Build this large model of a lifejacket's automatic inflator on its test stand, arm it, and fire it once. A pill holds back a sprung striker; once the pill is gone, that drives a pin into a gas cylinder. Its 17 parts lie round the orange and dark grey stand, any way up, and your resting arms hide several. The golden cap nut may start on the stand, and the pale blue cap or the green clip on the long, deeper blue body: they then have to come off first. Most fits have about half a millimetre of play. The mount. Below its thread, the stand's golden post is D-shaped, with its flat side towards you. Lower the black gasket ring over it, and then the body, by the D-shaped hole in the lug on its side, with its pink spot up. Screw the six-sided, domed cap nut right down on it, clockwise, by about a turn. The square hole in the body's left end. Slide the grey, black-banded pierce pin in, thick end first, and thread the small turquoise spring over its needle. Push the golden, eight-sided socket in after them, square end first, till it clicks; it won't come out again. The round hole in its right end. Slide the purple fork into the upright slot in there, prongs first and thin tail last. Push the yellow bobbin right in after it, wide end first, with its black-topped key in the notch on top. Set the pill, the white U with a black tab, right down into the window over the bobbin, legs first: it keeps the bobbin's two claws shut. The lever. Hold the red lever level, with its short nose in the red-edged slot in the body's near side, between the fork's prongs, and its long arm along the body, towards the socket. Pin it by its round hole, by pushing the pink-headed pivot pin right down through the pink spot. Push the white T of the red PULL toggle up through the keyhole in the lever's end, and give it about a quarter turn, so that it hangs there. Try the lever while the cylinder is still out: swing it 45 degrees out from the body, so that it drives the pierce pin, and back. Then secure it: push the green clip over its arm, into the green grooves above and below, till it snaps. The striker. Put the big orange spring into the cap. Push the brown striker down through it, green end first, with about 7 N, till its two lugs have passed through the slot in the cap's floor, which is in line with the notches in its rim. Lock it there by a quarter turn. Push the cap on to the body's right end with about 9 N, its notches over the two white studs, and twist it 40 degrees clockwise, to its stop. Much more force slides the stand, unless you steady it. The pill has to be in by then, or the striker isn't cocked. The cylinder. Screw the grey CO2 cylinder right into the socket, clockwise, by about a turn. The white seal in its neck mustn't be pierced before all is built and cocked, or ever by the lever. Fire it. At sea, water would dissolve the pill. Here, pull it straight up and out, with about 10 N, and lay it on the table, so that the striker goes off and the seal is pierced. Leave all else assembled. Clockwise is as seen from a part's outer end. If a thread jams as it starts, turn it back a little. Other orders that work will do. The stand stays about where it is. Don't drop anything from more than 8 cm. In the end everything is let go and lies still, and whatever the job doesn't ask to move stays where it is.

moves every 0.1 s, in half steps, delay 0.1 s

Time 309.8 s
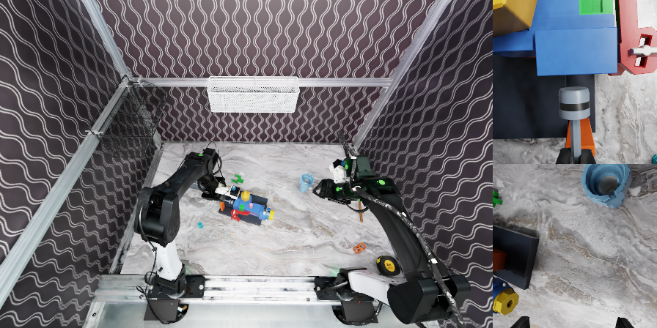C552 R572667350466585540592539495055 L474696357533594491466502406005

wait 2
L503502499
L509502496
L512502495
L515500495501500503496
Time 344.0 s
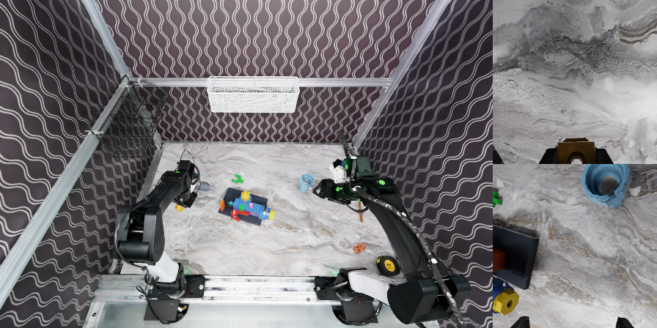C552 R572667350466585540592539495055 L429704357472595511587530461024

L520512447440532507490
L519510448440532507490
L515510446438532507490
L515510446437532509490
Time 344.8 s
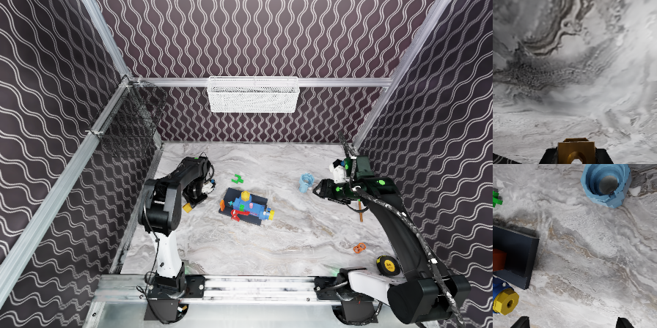C552 R572667350466585540592539495055 L438710357467593481568509427024

L493504445460516509490
L487502446469508510490
L487502451474504508490
L488506449475504511490
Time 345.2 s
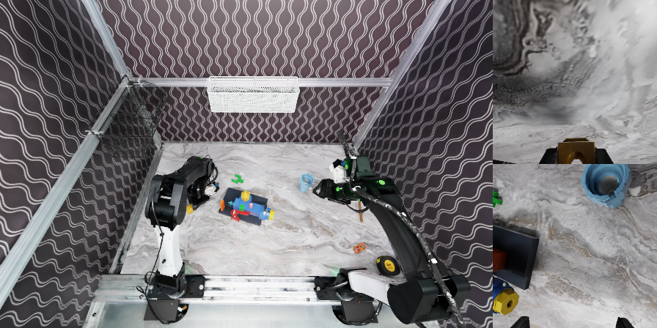C552 R572667350466585540592539495055 L439712356466591477563504423024

L488510449476502509490
L489510452476502509490
L488506453479502508490
L489502456479502508490
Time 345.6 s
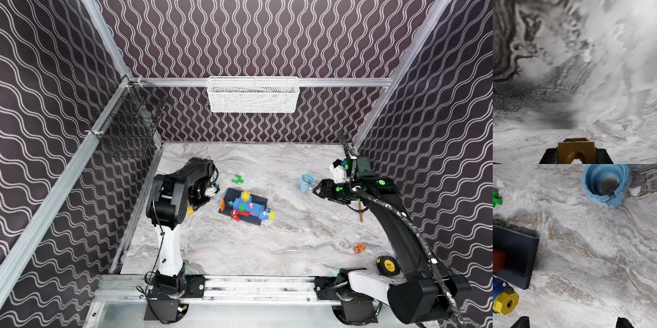C552 R572667350466585540592539495055 L439714355465591476563503422024

L487498455479502508490
L489496456479502508490
L489498456479502508490
L489496456479502508490
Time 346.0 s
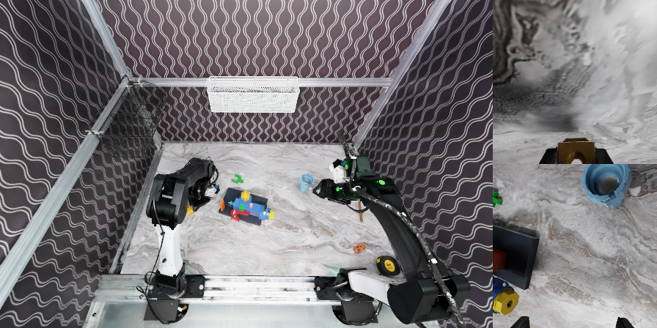C552 R572667350466585540592539495055 L438714355465590475563503422024

L490494462482500508490
L491492472485500505490
L494492483492500502490
L497496489
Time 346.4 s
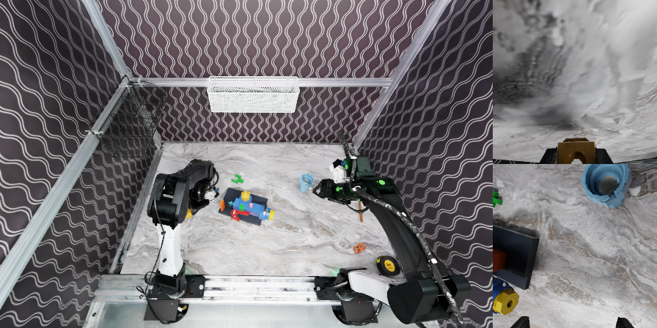C552 R572667350466585540592539495055 L437714351462587469562499422024

L499498495
hold
hold
hold
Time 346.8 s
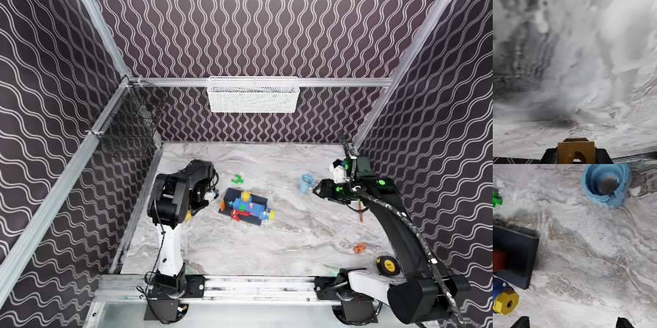C552 R572667350466585540592539495055 L437714349462586467562498422024

hold
L499504502
L496510502
L498516503504498498490
L499518506505498499490
L500522512506498497490
L501522514508498495490
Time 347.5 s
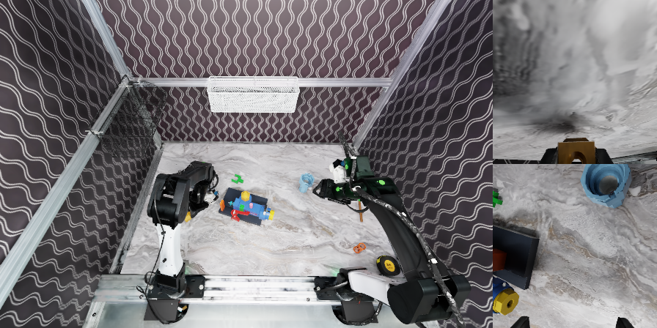C552 R572667350466585540592539495055 L437715348461586466562497422024

L501520514506498497490
L502516513506500497490
L502514513505500496490
L503512511
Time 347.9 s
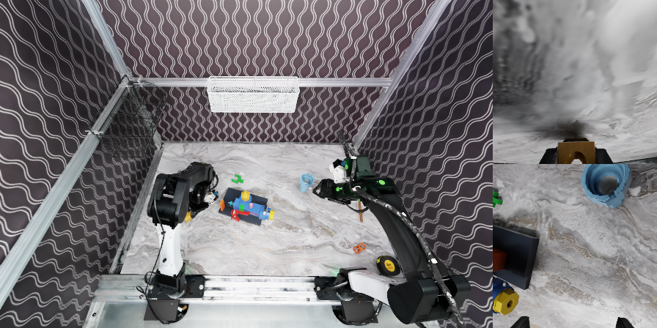C552 R572667350466585540592539495055 L437716348462586467562498422024

L503510511
L503510511
L502508508
L501506505
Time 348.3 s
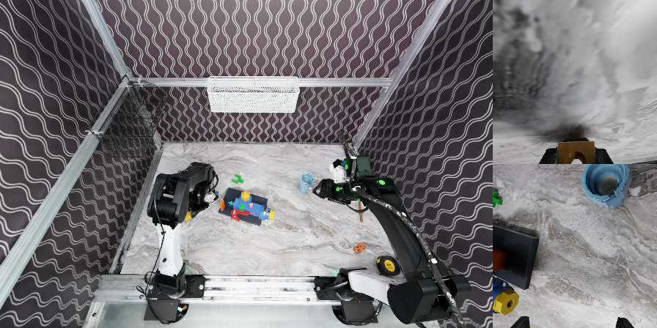C552 R572667350466585540592539495055 L437717349462587469562499421024

L501504503
hold
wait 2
L502502501500498500523
L502502501500498500523
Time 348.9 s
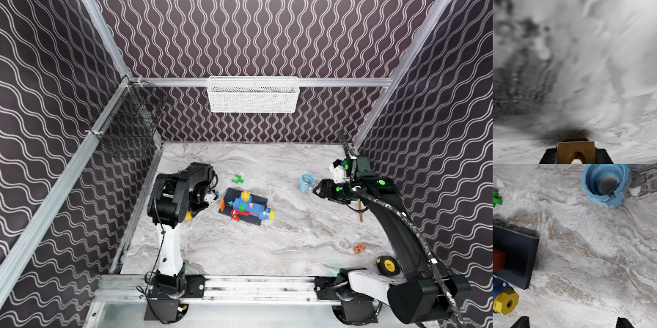C552 R572667350466585540592539495055 L437717350463587469562499421026

L502502501500498500520
hold
L499496502
L499496502
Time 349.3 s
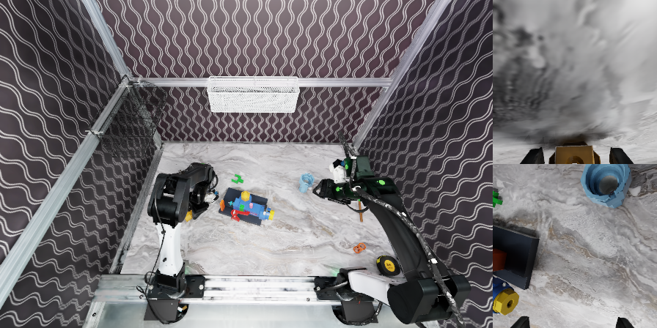C552 R572667350466585540592539495055 L437718350463587468562498422045

L508468507503500499500
L516442512505500499500
L511436509515500486500
L501440498523500476500
L494448487529500466508
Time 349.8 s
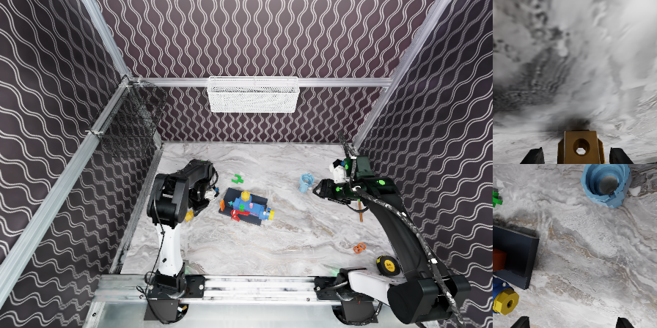C552 R572667350466585540592539495055 L438713351468590472563499422045

L490460489534502462508
L494474499536504458508
L498482503538508460500
L501484510540510459506
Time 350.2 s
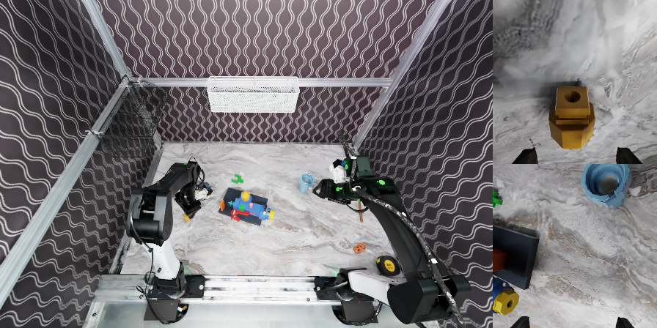C552 R572667350466585540592539495055 L434708347483597483565498424055

L500484512543510458500
L501484514545510459500
L503484515548510458500
L504486516548512458500
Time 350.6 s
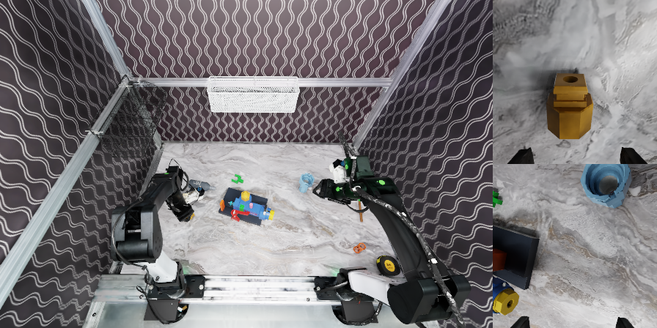C552 R572667350466585540592539495055 L431708344502600498566497425060

L503484518548512458500
L502486520549512459500
L503486518551512460500
L503488518550514462500
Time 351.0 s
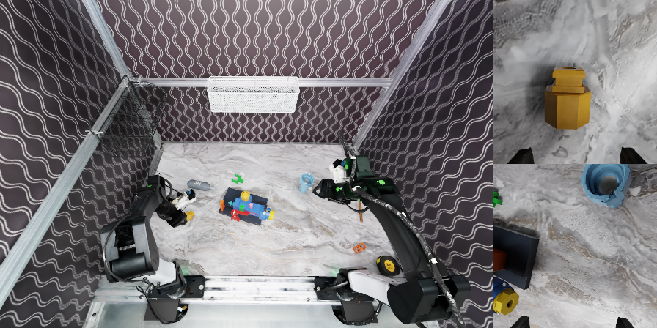C552 R572667350466585540592539495055 L429709341524596515567495426060

L504486521550514467500
L506482525546514474500
L508484521542514476500
L507484520541512478500
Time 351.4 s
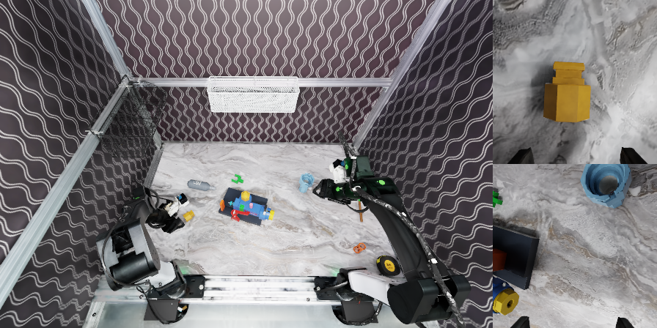C552 R572667350466585540592539495055 L427710340538588528566495425060

L504488516538510478500
L505490515534510481500
L509490517527510486500
L510488518521510492500
